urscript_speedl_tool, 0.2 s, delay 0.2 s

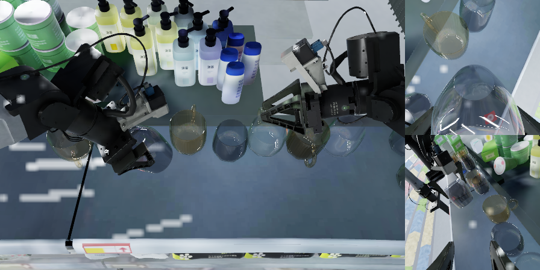R 130 472 320, -92 38 7, 24 44 87, 43. L -111 541 280, 47 87 12, 47 -14 -87, 84. Camera 709, 2 87 49, 100 -2 0

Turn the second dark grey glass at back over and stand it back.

speedl(in_tool([0.016, -0.071, 0.072, 0.40, 0.43, 0.17]), a=5) # right
rq_move(137) # right
speedl(in_tool([0.038, 0.029, -0.024, -0.40, 0.60, -0.23]), a=5) # left
rq_move(65) # left
